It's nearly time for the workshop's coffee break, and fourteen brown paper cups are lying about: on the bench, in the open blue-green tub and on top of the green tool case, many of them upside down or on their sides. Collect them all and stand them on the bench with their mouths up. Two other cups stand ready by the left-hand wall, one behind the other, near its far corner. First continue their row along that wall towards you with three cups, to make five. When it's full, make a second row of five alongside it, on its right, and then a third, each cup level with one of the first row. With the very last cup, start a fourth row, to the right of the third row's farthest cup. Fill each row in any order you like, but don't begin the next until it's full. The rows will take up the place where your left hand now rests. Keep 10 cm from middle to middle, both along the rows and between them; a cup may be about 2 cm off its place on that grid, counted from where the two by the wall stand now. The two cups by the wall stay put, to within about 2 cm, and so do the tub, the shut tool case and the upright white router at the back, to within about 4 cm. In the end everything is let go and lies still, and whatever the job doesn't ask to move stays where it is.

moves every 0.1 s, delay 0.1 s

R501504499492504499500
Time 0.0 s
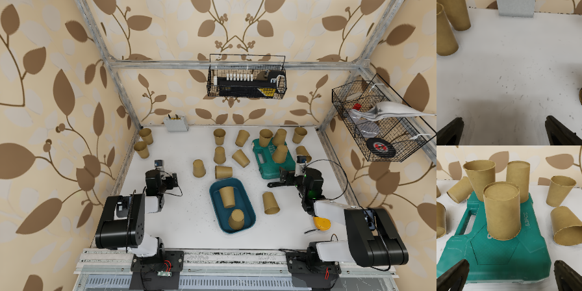C551 R583698379491538592600502509094 L430711379496554584600498506094

R502508497484508499500
R499493503481510498500
R497477509483511498500
R495467516486510498500
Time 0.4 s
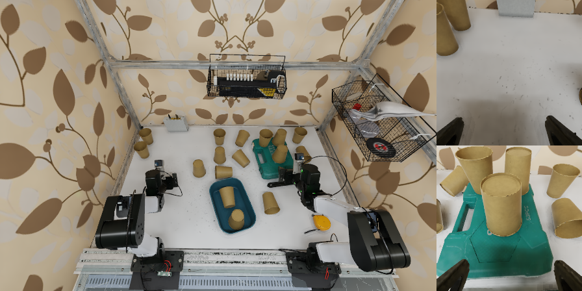C551 R581697380495549587600501505094 L430711379496554584600498506094

R494468518488509498500
R494471518493507499500
R492475518498505500500
R495485516501502500500
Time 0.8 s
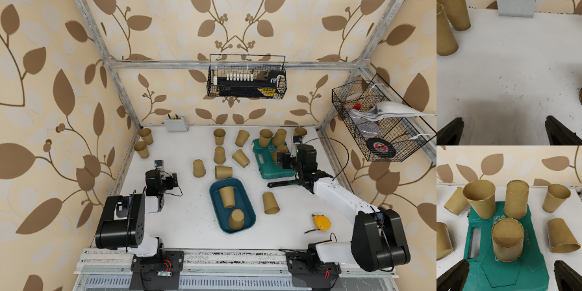C551 R578682388501552585600500499094 L430711379496554584600498506094

R497489517504500501500
R499495514503500501500
R500496512
R499492511504500501500
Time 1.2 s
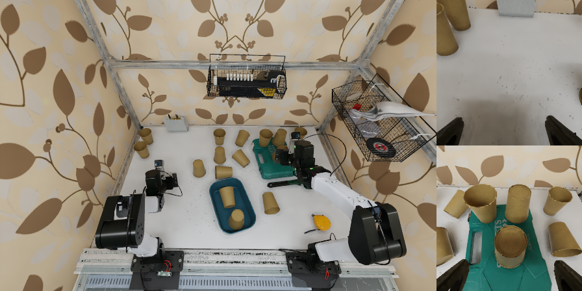C551 R577682391501554584600500499094 L430711379496554584600498506094

R499488510505500501500
R500487509505500501500
R499487509505500501500
R499487509505500501500
R499487509505500501500
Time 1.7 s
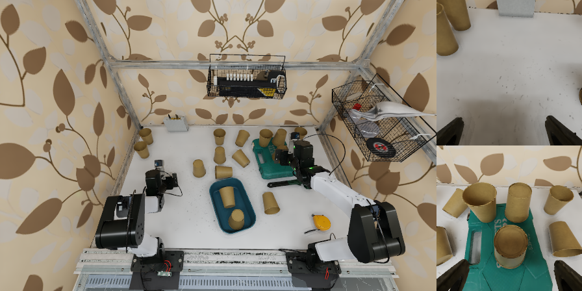C551 R577682392501554584600500499094 L430711379496554584600498506094

R499489508504500501500
R500494505
R501498502
hold
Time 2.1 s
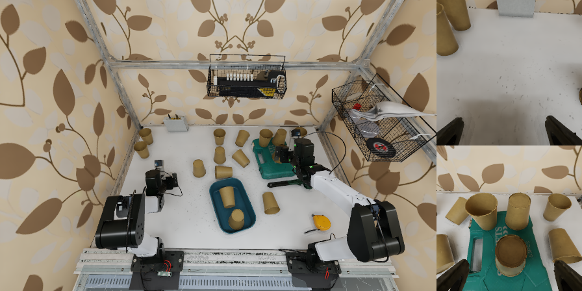C551 R577679394501550586600500498094 L430711379496554584600498506094

hold
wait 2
R499510506502500500500
R499518513504499501500
R499531517
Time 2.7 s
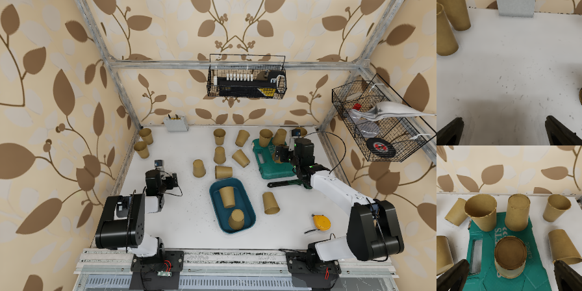C551 R577680395501549587600501498094 L430711379496554584600498506094

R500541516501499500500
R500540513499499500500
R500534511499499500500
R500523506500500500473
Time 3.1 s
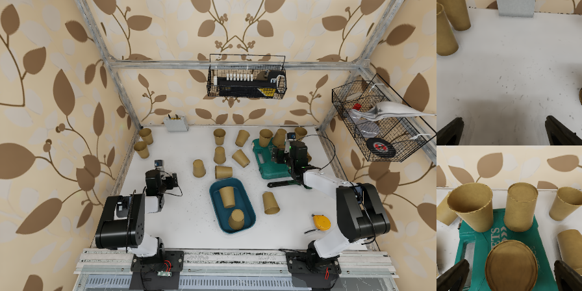C551 R577692401501550587600501498094 L430711379496554584600498506094

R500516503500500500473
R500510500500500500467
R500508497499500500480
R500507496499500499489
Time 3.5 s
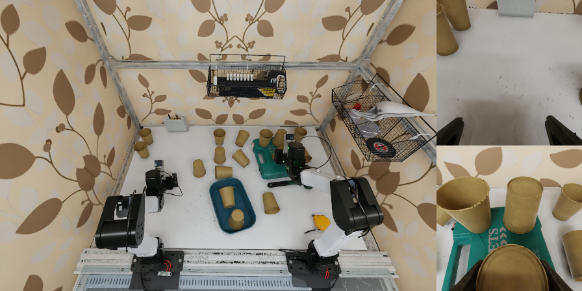C551 R577695403501550587600501498058 L430711379496554584600498506094

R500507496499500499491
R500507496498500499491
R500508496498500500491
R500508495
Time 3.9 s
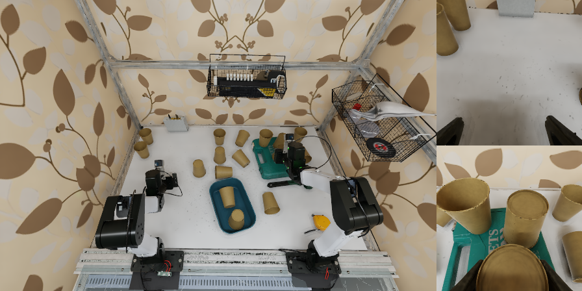C551 R577695403501549587600501498058 L430711379496554584600498506094

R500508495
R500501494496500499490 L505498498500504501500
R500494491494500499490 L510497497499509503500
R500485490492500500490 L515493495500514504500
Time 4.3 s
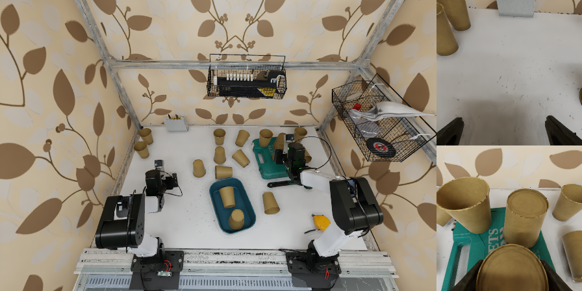C551 R577695403501549587600501498058 L431711379496554584600499505094

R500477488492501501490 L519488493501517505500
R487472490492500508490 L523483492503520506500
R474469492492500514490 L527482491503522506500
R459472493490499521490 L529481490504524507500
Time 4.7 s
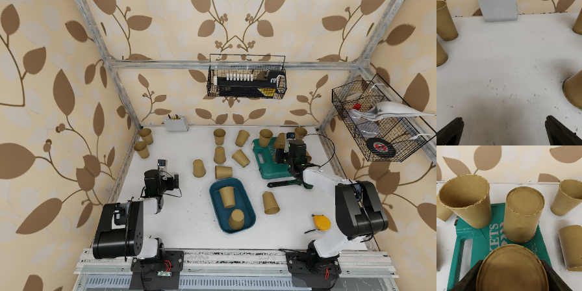C551 R576692401501556583600502498058 L435707378506552585600503491094

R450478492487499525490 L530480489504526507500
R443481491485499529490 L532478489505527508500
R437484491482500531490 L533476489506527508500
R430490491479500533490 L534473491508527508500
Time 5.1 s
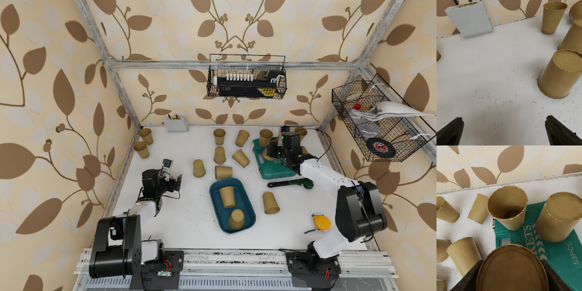C551 R561684401485561578597525499058 L442701375521549585595511470094

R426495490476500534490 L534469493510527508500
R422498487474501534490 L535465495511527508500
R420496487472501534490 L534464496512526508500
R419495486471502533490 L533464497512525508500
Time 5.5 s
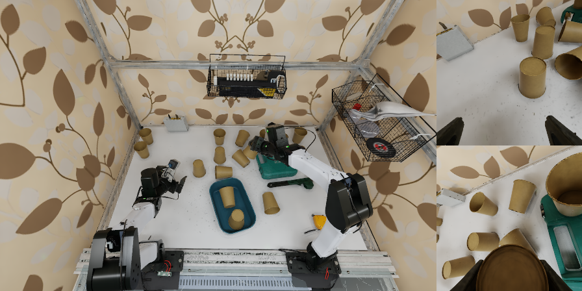C551 R538682401463566566584553494058 L450693372537544582584520451094

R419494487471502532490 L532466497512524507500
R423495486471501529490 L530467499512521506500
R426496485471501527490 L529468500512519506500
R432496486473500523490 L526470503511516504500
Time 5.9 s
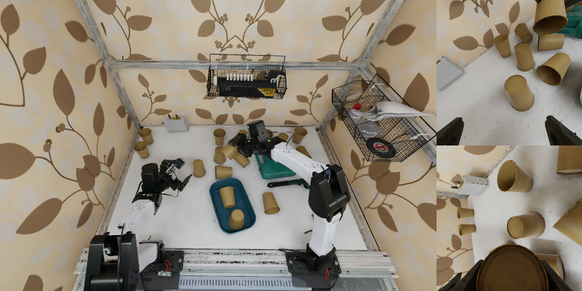C551 R512682399443565549565573479058 L459686372550539577571531437094

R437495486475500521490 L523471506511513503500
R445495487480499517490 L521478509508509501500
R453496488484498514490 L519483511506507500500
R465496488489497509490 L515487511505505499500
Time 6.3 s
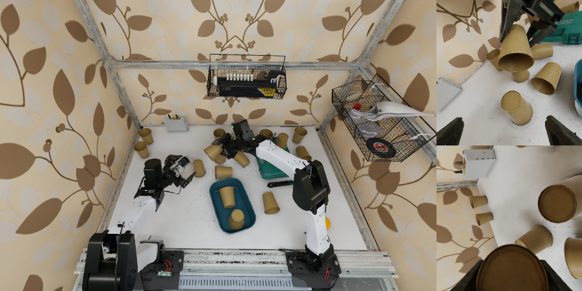C551 R492683397430561536550579464058 L465681373558536573563537432094

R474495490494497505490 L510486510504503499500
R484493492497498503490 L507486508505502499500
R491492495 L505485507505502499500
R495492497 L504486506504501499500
